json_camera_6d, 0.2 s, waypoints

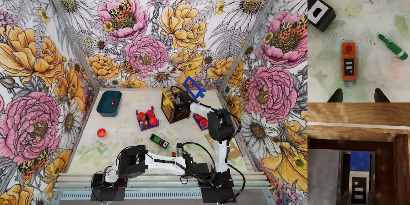R 186 53 1045, -21 15 97, 91 -32 25, 24. L 150 351 777, 2 18 98, 100 -7 -1, 42. Camera 879, 1 -64 -77
{"right": {"position": [0.186, 0.053, 1.045], "rotation": [-0.346, -0.936, 0.069, 0.914, -0.319, 0.251], "gripper": 0.024}, "left": {"position": [0.150, 0.351, 0.777], "rotation": [-0.064, -0.981, 0.185, 0.998, -0.067, -0.006], "gripper": 0.042}}

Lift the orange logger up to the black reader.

{"right": {"position": [0.187, 0.055, 1.046], "rotation": [-0.345, -0.936, 0.074, 0.916, -0.319, 0.244], "gripper": 0.018}, "left": {"position": [0.141, 0.350, 0.783], "rotation": [-0.061, -0.982, 0.180, 0.997, -0.052, 0.053], "gripper": 0.042}}
